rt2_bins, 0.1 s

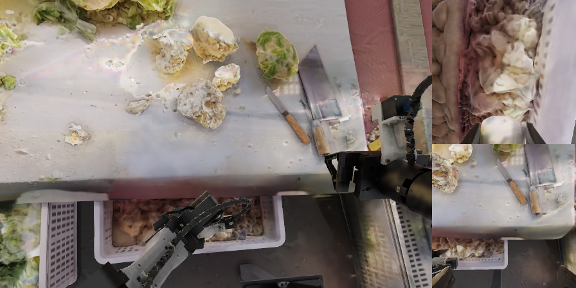R 280 -274 315, 45 1 -89, 1 -100 -1, 93. L 176 -25 -45, 3 -26 -97, -100 -10 -1, 40. Camera 201 39 771, 23 -16 -96, -5 -99 15

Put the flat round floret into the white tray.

0 128 128 128 128 128 128 0 128 129 122 128 128 128 159
